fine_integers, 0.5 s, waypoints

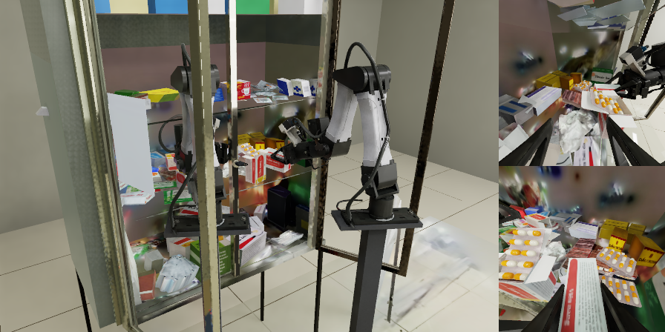R 360 1 77, 62 73 -30, 76 -65 2, 47. L 311 186 124, 73 -68 -6, -68 -73 1, 70. Camera -898 190 525, 93 -7 -36, -7 -100 0
35959,89,7666,-19930,-9383,-14739,4666,31092,18592,12387,18502,-7091,17263,7004

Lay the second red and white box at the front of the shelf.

35070,273,4766,-20401,-9370,-14056,4432,31111,18597,12359,18523,-7105,17281,7012
